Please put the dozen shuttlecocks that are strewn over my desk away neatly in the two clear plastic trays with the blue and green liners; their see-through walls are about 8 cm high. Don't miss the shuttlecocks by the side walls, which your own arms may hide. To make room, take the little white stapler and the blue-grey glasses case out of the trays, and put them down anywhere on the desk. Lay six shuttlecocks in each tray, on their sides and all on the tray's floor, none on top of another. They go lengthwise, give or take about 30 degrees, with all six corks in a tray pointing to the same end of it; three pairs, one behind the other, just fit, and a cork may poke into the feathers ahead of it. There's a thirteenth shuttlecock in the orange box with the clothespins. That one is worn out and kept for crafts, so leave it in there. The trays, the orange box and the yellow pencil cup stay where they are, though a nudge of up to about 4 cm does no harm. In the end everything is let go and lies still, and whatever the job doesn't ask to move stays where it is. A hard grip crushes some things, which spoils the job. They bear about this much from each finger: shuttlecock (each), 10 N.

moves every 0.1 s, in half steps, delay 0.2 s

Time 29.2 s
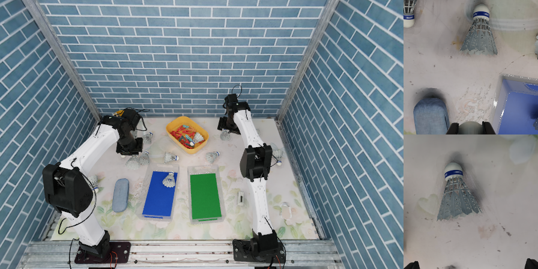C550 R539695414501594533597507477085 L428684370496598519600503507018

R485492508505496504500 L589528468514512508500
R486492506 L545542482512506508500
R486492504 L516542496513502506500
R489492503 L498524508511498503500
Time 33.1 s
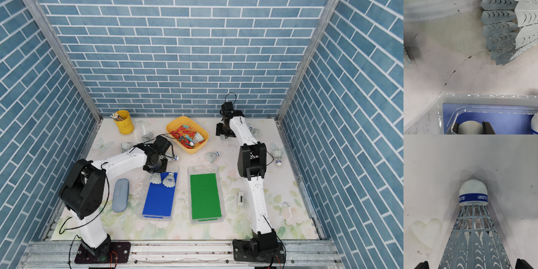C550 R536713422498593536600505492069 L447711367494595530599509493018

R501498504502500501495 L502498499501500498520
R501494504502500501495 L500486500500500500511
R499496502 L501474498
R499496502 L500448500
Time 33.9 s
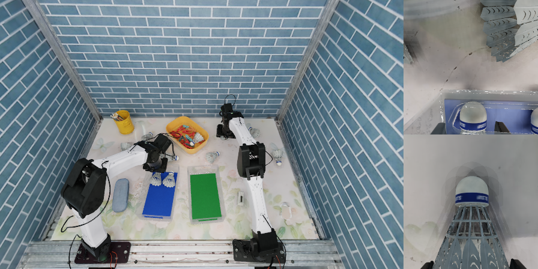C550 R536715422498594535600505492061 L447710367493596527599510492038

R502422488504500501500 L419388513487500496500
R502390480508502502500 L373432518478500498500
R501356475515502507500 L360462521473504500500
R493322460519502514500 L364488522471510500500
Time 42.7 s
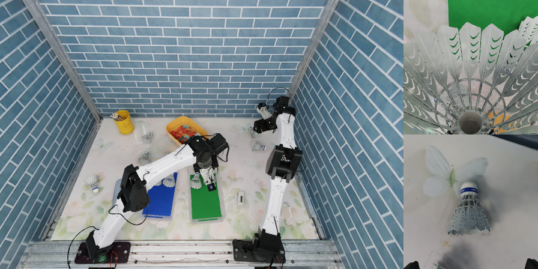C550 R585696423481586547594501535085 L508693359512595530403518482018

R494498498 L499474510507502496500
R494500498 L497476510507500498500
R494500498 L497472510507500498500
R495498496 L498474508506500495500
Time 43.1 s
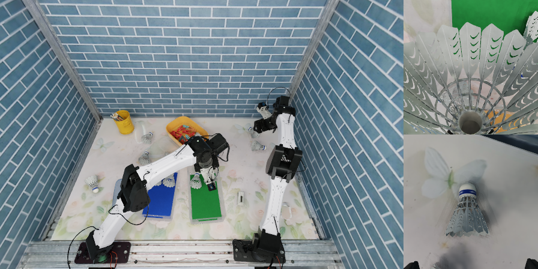C550 R585696424482586548593500536085 L509693360513594532403518484018

R495500496 L498474506506500495500
R495500496 L499478504
R495500496 L499488502
R497500497
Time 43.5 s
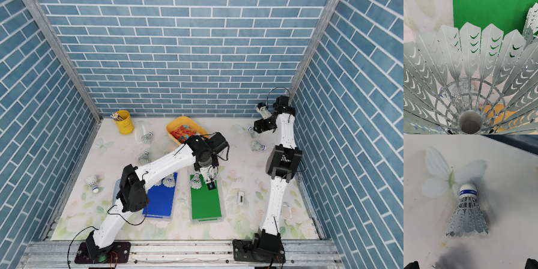C550 R585696424481586548593499537085 L509690360514593534403520485018

R497500497 L500510500
L500510500
L500510500
L500510500
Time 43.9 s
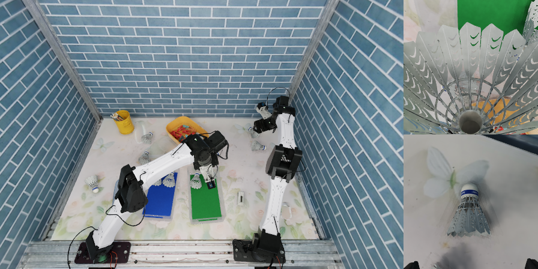C550 R584696424481586548593500537085 L509688361515592535403521485018

L498510499
L498510499
L498510499
L500506500
L501504498
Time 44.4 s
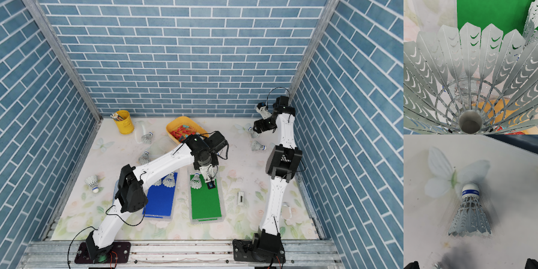C550 R584696424480586547593501537085 L509689361515592535403521485018

L501504498
R493512502499500496500 L501522502
R485526502496502493500 L501542504
R485548514494502484500 L507572506499500498500
R493550531497502474500 L514584510500500494500
R507554540501504475500 L525574516503500489500
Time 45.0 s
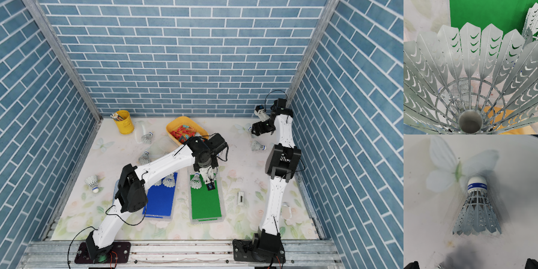C550 R582702422480588543592502538085 L508695360512593534403518484018

R519574535499506483500 L535556521507500485500
R527574523499508489495 L537540524506500487500
R525558520500506492495 L530540519503502490500
R522534517504506493495 L519536512
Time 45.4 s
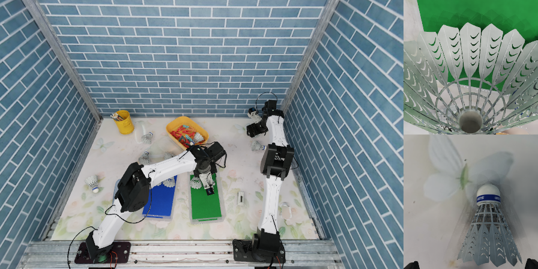C550 R578707425486590542591496540085 L508707361512594533403518483018

R521522515504506495495 L511530505
R520518510502506494495 L506522500
R518514510502504494495 L507518496
R518514510502504494495 L506518495
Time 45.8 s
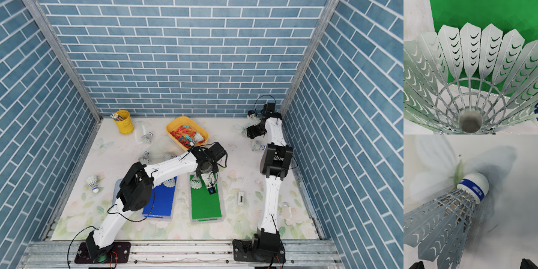C550 R579713427487590542591495540077 L511710364515592536404522484018

R519514508501504496495 L504520495
R515514507501504496495 L504518495
R511510503501504498495 L503512497
R510502503501504498495 L503506497498500499520
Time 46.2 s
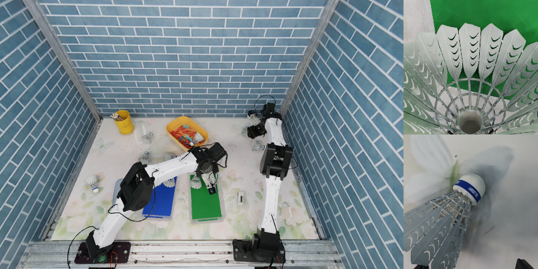C550 R580714427488590542592493540069 L511711364516592535404522484018

R508498502500502500495 L503500497498500499520
R504500499500502500495 L501484496500500500511
R502498499499502502495 L501470498
R499498496 L501442498
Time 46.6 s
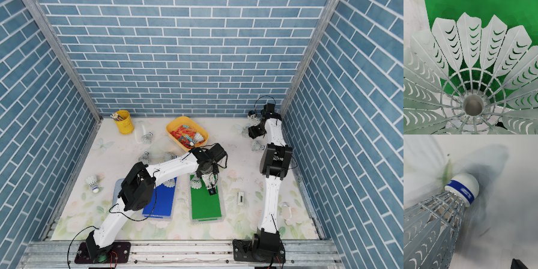C550 R581715428490590543592492539062 L512712364516593534404522484038

R497498497 L501414498
R497478495 L497396497499490498540
R498458493502500501500 L490392491494482498540
R500412492509498498500 L478388491491462489527
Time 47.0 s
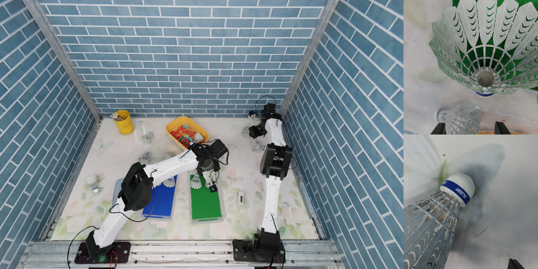C550 R581715428490590543592492538058 L513703365518592535404524485048

R499376489513498498500 L464388489487444480508
R502316488525502499500 L413424512477422480500
R501262490537504501500 L371450539468404480500
R467274450522510511500 L340472561467390478500
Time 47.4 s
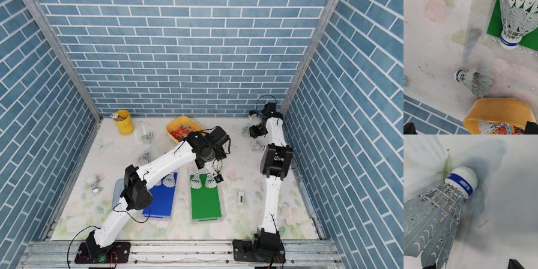C550 R581711426490591541592493538058 L513685366521590538411534469085

R429314408499514523500 L332470567468382474500
R409382387479512527500 L342466559477378466500
R404440381469512528500 L359460554483376459500
R393480376471512529500 L363462553487372459500
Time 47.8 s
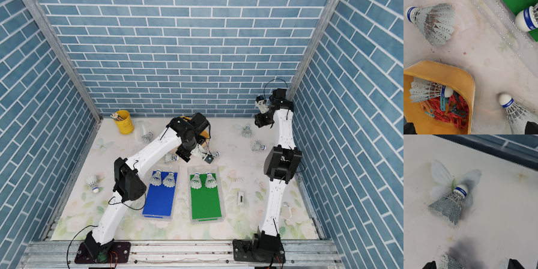C550 R580681420491586551595493530058 L489686378509595531444530423085

R391490369479514529500 L370458565492368458500
R381476360491518531500 L369458569494368458500
R376452371506524529500 L367460569494368458500
R368450375509526532500 L367468567496372459500
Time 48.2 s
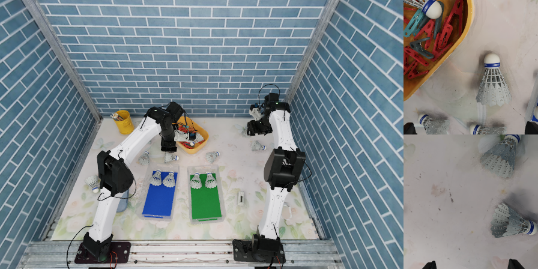C550 R565682398482593532597511522058 L464685389505596526507526404085

R366462376509528534500 L367486567495376461500
R371474374502530536500 L368502565497384461500
R372482370497532537500 L369504567503388463500
R375482368495532536500 L406538549497400470500
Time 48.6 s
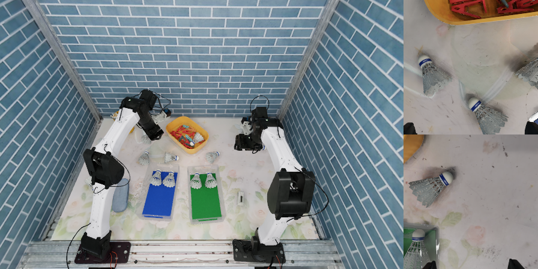C550 R545680373474591531597523511058 L440681403505595530569518429085

R373482366493534536500 L444570542491410474500
R376484365492534535500 L482578524487432481500
R380490364492534533500 L505578512487452488500
R390506371489534530500 L509542505494470492500
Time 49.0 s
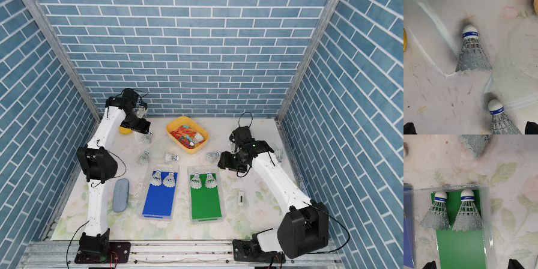C550 R523680348464589529593538498058 L422689410503596528596505472085

R400520382490536526500 L507508504501484496500
R436538435494534521500 L508490509505492497500
R466552480497532518500 L506486508506494500500
R491530516504528514500 L507486506506496500500
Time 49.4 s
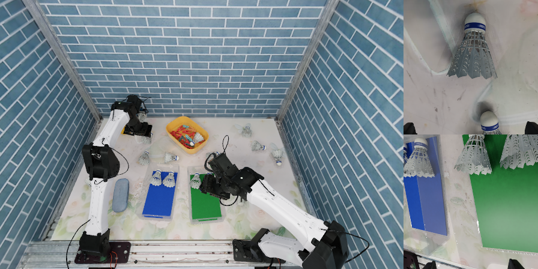C550 R504684323456587524587547489058 L422698410503598521599500486085

R492502520509518511500 L507486506506498502500
R488480519514508510500 L505486504
R492482514512504508500 L504488501
R497484511511502505500 L499488502
